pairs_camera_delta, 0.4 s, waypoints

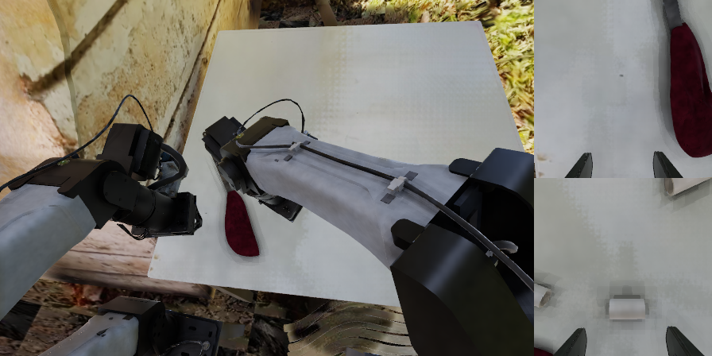R 39 37 540, 29 21 93, 79 50 -36, 60. L -155 87 512, 22 33 92, 98 -10 -20, 46. Camera 550, -9 -48 -87

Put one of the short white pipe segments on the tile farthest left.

R: position x=+8 y=+21 z=+39 rotation rx=-0.3 ry=+1.0 rz=+0.8 grip=-1 | L: position x=+1 y=+0 z=+0 rotation rx=+0.0 ry=+0.3 rz=-0.1 grip=+1
